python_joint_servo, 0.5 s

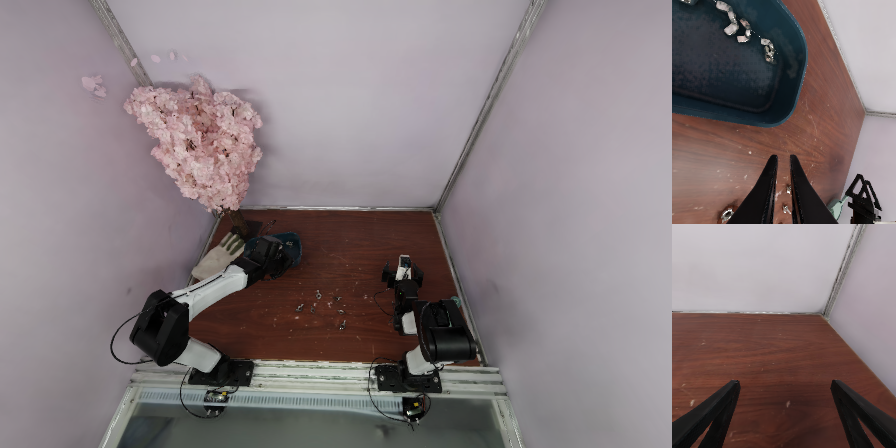R joints 3 89 11 68 10 -1, 363 -318 111, 97 -13 -22, -12 -99 7, 93. L joints -27 88 56 -16 0 -65, 364 118 124, 56 -32 -76, 42 -68 59, 15. Camera -101 -86 930, 63 3 -77, 3 -100 -1
right.servo_j([0.048, 1.562, 0.185, 1.181, 0.180, -0.022])
right.gripper.move(0.093)
left.servo_j([-0.464, 1.539, 0.980, -0.285, 0.007, -1.143])
left.gripper.move(0.015)

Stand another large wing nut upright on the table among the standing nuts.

left.servo_j([-0.335, 1.690, 1.150, -0.291, -0.088, -1.064])
